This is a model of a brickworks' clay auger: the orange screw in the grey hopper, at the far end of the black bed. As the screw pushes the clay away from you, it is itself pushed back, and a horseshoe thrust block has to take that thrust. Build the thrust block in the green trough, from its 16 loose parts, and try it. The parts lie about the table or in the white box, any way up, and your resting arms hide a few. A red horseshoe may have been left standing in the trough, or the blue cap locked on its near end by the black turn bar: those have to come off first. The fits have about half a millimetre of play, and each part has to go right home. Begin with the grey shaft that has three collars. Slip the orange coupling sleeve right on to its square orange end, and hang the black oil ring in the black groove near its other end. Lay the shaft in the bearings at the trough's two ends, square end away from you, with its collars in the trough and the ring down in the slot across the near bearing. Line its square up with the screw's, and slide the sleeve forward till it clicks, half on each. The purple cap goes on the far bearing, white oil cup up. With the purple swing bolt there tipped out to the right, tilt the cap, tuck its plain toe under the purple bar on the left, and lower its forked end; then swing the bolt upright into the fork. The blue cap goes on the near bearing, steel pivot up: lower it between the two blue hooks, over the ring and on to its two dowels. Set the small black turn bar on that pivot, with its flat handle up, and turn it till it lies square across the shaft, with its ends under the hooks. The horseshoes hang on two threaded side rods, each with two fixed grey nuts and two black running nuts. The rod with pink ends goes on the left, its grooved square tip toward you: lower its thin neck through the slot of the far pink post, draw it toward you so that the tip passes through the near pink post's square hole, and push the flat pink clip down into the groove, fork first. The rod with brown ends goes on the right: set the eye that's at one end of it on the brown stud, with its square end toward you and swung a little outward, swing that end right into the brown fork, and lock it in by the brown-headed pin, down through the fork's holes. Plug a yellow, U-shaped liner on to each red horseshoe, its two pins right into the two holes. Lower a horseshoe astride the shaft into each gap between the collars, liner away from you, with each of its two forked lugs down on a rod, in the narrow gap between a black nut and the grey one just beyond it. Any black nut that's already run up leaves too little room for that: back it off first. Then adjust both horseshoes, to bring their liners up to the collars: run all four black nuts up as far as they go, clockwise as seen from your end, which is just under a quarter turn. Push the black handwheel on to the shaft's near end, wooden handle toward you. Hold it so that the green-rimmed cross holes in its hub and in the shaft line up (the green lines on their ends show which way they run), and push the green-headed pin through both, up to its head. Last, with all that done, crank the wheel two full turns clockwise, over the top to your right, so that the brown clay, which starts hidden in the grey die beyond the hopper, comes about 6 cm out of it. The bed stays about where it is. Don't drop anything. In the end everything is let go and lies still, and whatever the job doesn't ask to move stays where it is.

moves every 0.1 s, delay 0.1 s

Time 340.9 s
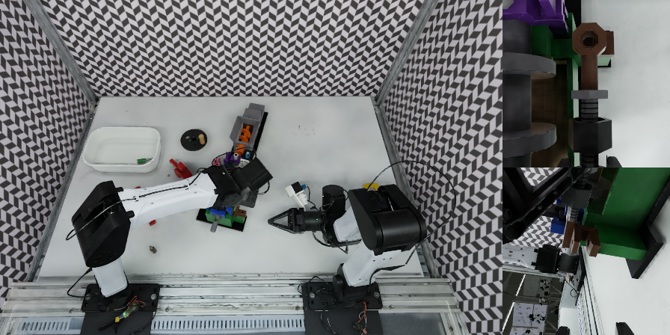C559 R511703328401512502512596526025 L492698352510587548596504473020

L503500502
L505499503
L506499503
L506499503
L508493502
L510486500
L514486503501496498490
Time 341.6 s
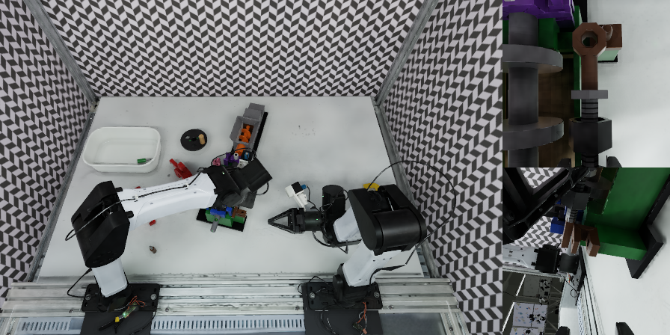C559 R511703328401512502512596526025 L492697352510587549596504474020

L516489504500491498490
L517497503499488498490
L514506500497488500490
L508509498496489501490
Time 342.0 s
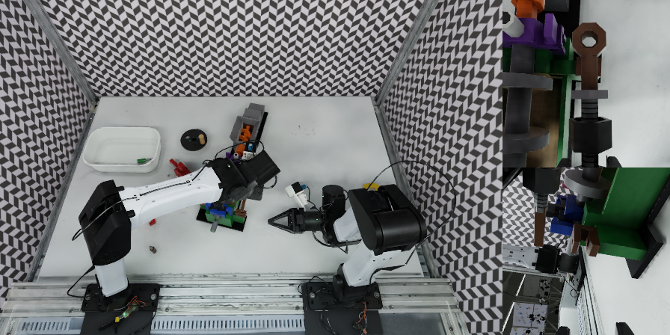C559 R511703328401512502512596526025 L498691354510585551599499483020

L506510498497490501490
L505512498498491501490
L505513497499493502490
L504515497498496502490
